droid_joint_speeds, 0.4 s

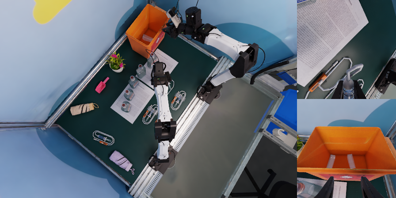R joints -11 88 72 -13 -15 -7, 469 -356 263, 88 9 -46, 9 -100 -2, 40. L joints -49 130 117 -53 24 -21, 292 -143 118, -7 -54 -84, -54 -69 49, 17. Camera 211 167 941, 11 -14 -98, -80 -60 0

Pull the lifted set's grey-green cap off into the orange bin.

[0.04, -0.58, -0.72, 0.34, -0.10, 0.04, 0.57, 0.03, -0.08, -0.10, 0.23, 0.00, -0.49, 1.00]
